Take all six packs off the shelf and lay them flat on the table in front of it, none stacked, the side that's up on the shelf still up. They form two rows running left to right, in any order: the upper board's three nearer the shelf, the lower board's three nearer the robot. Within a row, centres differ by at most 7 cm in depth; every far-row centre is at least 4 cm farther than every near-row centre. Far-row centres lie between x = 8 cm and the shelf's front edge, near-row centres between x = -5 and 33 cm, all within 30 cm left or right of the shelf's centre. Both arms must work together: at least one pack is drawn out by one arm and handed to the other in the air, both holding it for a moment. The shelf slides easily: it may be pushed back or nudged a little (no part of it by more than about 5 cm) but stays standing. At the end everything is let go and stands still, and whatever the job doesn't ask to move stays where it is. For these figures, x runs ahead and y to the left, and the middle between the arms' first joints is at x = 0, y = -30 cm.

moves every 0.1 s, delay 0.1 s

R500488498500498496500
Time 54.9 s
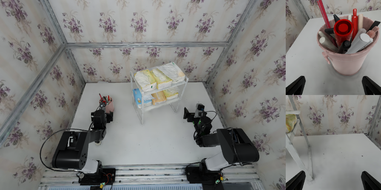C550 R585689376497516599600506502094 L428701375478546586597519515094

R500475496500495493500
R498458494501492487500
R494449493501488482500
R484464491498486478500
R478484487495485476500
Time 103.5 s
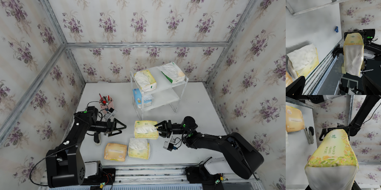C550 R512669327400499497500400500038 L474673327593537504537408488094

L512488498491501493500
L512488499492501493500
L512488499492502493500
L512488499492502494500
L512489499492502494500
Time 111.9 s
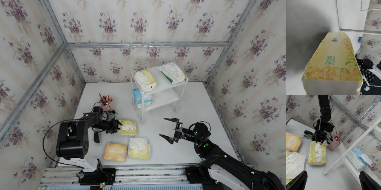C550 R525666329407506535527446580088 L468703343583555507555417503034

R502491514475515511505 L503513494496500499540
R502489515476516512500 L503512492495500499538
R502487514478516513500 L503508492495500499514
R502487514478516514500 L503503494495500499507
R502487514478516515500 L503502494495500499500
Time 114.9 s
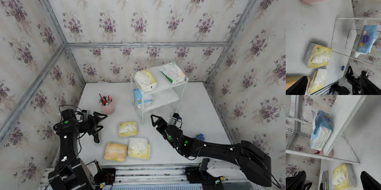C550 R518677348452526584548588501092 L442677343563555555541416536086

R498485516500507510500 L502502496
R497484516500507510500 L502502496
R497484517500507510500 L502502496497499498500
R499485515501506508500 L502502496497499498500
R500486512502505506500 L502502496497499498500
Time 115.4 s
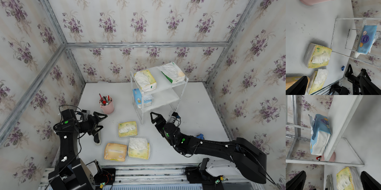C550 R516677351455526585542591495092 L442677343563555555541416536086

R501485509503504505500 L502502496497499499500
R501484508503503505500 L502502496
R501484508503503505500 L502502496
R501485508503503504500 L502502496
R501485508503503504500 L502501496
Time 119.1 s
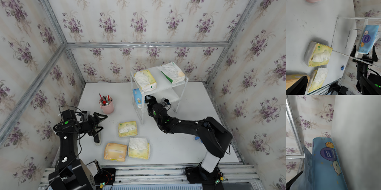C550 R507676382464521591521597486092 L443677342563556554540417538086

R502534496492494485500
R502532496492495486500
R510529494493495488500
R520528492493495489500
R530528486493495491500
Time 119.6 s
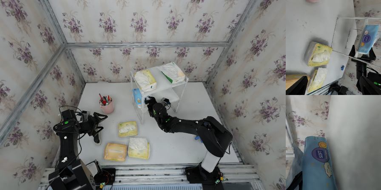C550 R508679383462526589529594485092 L443677342563556554540417538086

R538528480492496492500
R533528471491496495500
R524528463490496498500
R517528458490496501500
R514527455490497504500
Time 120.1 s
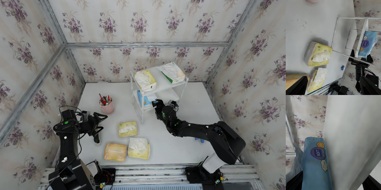C550 R519680377461526588528595485092 L443677342563556554540417538086

R511526458490497504500
R508525461490497503500
R505524472491497500500
R504524481492498498500
R501508489492499499480
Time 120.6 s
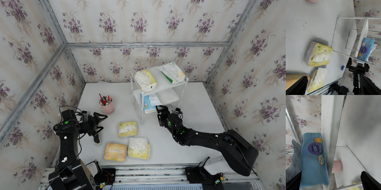C550 R523680366457525587519596482092 L443677342563556554540417538086

R500493492491500501480
R495485499491500501472
R490480506491500502483
R491486504494500502460
R495498499494499500463
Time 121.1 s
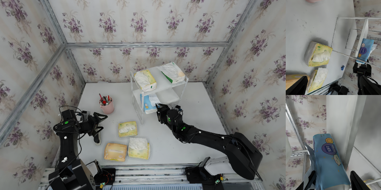C550 R521672368457526586514596478049 L443677342563556554540417538086

R498510495494498499479
R499508495496498499491
R498507495497498499491
R498508495497498498492
R498502495497498498490
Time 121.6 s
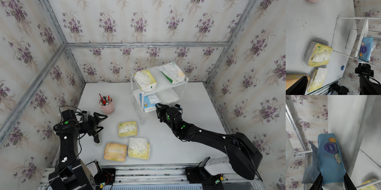C550 R520671368457527586513596476029 L443677342563556554540417538086

R498497495497498498490
R498498495497498498490
R499499495498498499490
R500500495
R500500494
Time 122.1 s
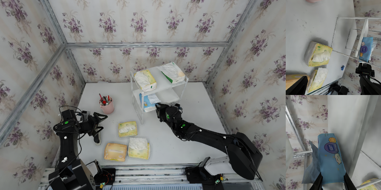C550 R520670368457529586513596474029 L443677342563556554540417538086

R499500494
R499500494498498499490
R499500494
R499500494
R500500494
R500500495
R500500495
R500500495
R500500494
R499500494
R499501495
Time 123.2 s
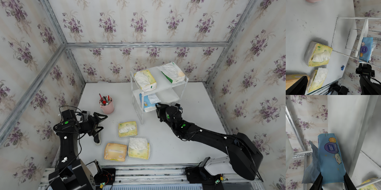C550 R520670368458529586514596474029 L443677342563556554540417538086

R499501496
R499501496
R499501496
R499501497
R499501497
R499501497
R499501497
R499501497
R499501497
R498501497
R499502497
R499502498
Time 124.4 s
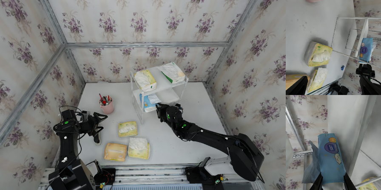C550 R520670368457530585514595473029 L443677342563556554540417538086

R499502498
R504502495
R509502491
R513504485
R514506482
R511509484
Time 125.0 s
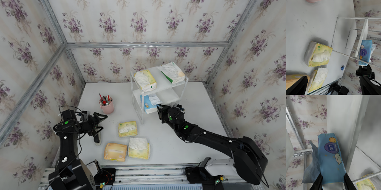C550 R523670365456531585514595473029 L443677342563556554540417538086

R507513489
R503512493500500500540
R501511496500500499540
R501508497500500499527
R500503499
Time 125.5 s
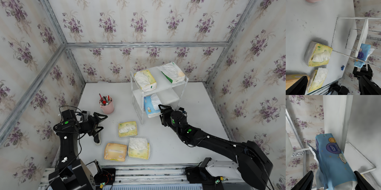C550 R525672361456531584515595473068 L443677342563556554540417538086

R500503499
R500503499
R500503499
R500503499
R489506503501500500524
R480507507501501500524
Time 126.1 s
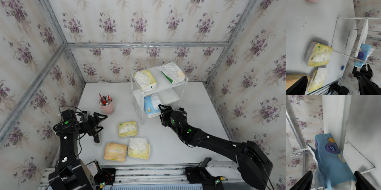C550 R525672361456531584515595472075 L443677342563556554540417538086

R480506508501501500512
R481499512502503502500
R484489514503504504500
R483488514503503504500
R487491511502503503500
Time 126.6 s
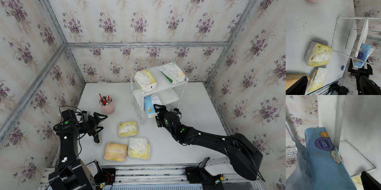C550 R518677363456533584517594472093 L443677342563556554540417538086

R493489508502503503483
R496486506502502502483
R497487505501502502460
R498490504501502502460
R499494503500502501460
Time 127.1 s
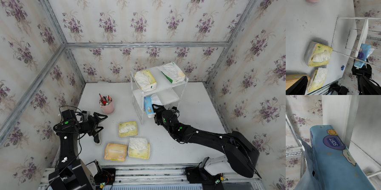C550 R516674365457531585515595473053 L443677342563556554540417538086

R500498501500501500477
R501507499497501497484
R502512498496500496487
R502512498496500496487
R502512498496500496487
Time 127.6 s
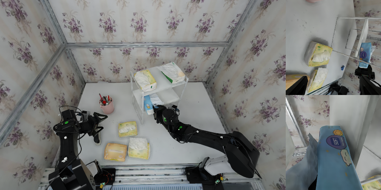C550 R515670366456526586511597476034 L443677342563556554540417538086

R502507498496500496490
R502502498496500496490
R502502499496500496490
R501503499497500496490
R501504499497500497490
R501505499498500497490
R501505499498500498490
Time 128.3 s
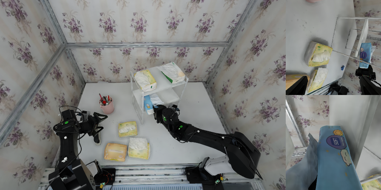C550 R515669366457528586512596475034 L443677342563556554540417538086

R501505499498500498490
R501505499498500498490
R501505499498500498490
R501505499498500498490
R501505499498500498490
R501505499498500498490
R501504499498500498490
R501505499498500498490
R501505499
R501505499
R501505499
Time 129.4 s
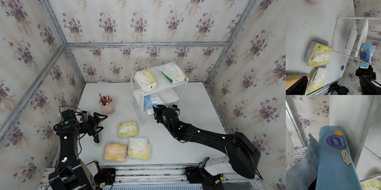C550 R515669366457528586512596474034 L443677342563556554540417538086

R501505499
R501505499
R501505499
R500505500
R500504500
R500504500
R500503500
R500503500
R500503500
R503497489
R506491479
R510485468500499499490
R514481464501498500490
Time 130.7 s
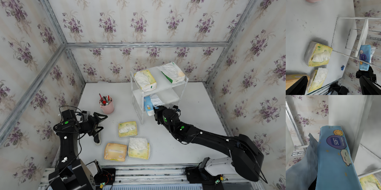C550 R516668361457531585515595473033 L443677342563556554540417538086

R515479469502498502490
R519467468503494504490
R521455465504489506490
R520465464503482506490
R515483465502476505490
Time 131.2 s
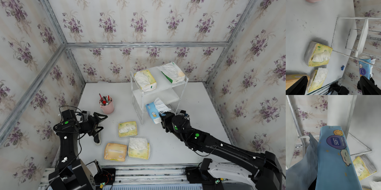C550 R524661346450534579520594472033 L443677342563556554540417538086

R511508470500473501490
R506521470499470499490
R502517469500468500490
R500510467503466503490
R500506467504465504490
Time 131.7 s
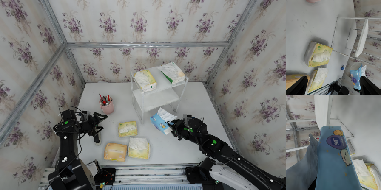C550 R534670334432543559531590470033 L443677342563556554540417538086

R500506466505464504490
R500505466506464503490
R500505466508463503490
R501505467509463503490
R503507469509463504490
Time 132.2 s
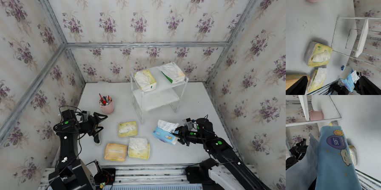C550 R539680323418548530542587476033 L443677342563556554540417538086

R504508471509463503490
R505503473511463504490
R505500476514465506490
R506503478514467506490
R502512484514475506490
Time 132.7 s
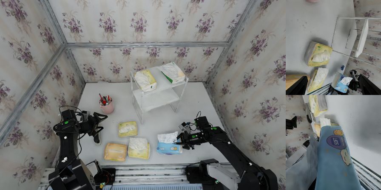C550 R544690312415553493553584488033 L443677342563556554540417538086

R499520492514482505490
R496523500514490504490
R496526505512495503490
R495523510512497503490
R495520513511499502490
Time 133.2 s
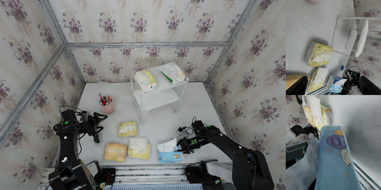C550 R545699306418553479554584500033 L443677342563556554540417538086

R495511514511499503490
R495504514510500503490
R496506514508500503540
R496511512507500503540
R497514511506500503529
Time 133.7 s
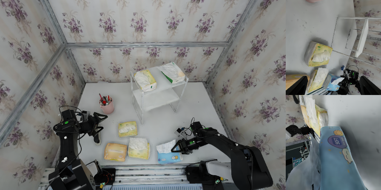C550 R545704307418554480554584505058 L443677342563556554540417538086

R497513510507500503500
R509506514508500503500
R521501516508500503500
R532492518507502503500
R535484515509502503500
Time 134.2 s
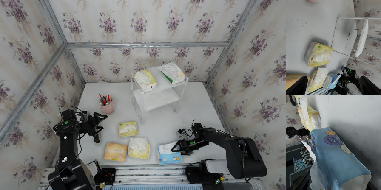C550 R549708309417553482554584502075 L443677342563556554540417538086

R527464508509507504500
R518448503508512505500
R508438507509517506500
R504435514508520507500
R499438523506523509508
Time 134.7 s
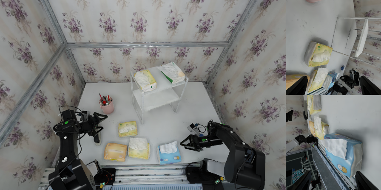C550 R559693314415553501553585503075 L443677342563556554540417538086

R497440531504526511508
R497441537506528511509
R498440542507529511505
R499439545509528510506
R500437548510528510500
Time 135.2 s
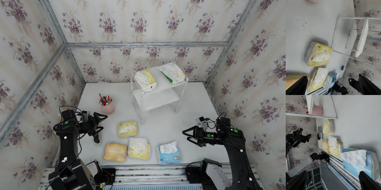C550 R558674321418548531549587493087 L443677342563556554540417538086

R503436552512529508505
R505435554514530506500
R507434557516532504500
R509431557518533503500
R511442546517527503500
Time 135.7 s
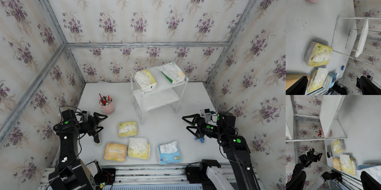C550 R556658333430543556543589485092 L443677342563556554540417538086

R513441546518528503500
R512440547518529502500
R508433550520530501500
R509440541519524502500
R514439542520527502500
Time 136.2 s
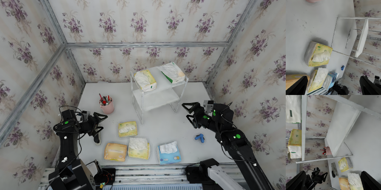C550 R555646346448541575542589481092 L443677342563556554540417538086

R512447543519526502500
R506447543519523502500
R505451541519520503500
R506456536518518504500
R505458526517514505500
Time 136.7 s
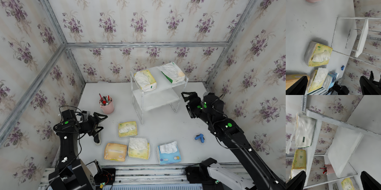C550 R556641359470540587544586476092 L443677342563556554540417538086

R504456521518511506500
R502458520517509507500
R500462520516507507500
R498464519515506507500
R498464518515506507500
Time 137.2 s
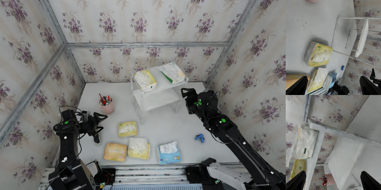C550 R557640364480537591544586475092 L443677342563556554540417538086

R497463517515506507500
R497464517514505507500
R498463514514504507500
R499464511514504507500
R499464509514503507500
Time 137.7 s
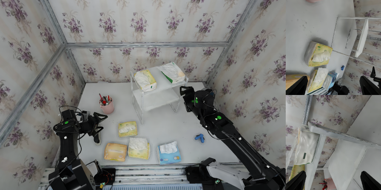C550 R556640368483535592544586475092 L443677342563556554540417538086

R499465508513502507500
R499466508513502507500
R499466508512502507500
R499466508512502507500
R499466508512502507500
R499468508512502507500
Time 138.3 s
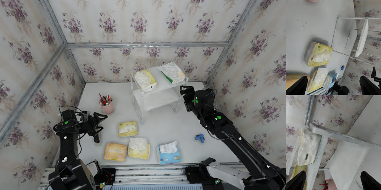C550 R556639368484534593544587476092 L443677342563556554540417538086

R499469508512502507500
R499471507511502506500
R499473507510501506500
R499474506510501506500
R499475506510501506500
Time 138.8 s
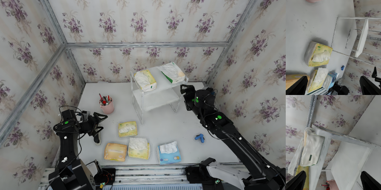C550 R556637368484532593542588477092 L443677342563556554540417538086

R499476506510501506500
R499476506510501505500
R499476506509501505500
R499477506509501505500
R499477505509501505500
R499477505509501505500
R499477506509501505500
R499477506509501505500
R499477505509501505500
R499477506509501505500
R499477506509501505500
R499477505509501505500
R497474512509502509500
R495471519508503514500
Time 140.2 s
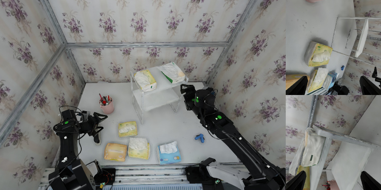C550 R556637369484532593542588477092 L443677342563556554540417538086

R492468532507505520500
R489467541507506524500
R488471546507505521500
R487474548508503516500
R489475542509501512500
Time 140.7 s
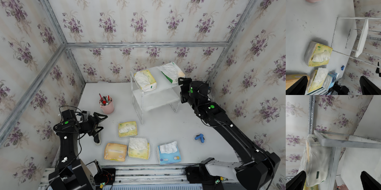C550 R552635381486533593527592472092 L443677342563556554540417538086

R490475539510500509500
R490476536511499507500
R493489526509499506500
R496502515506499504500
R499512507503499503500
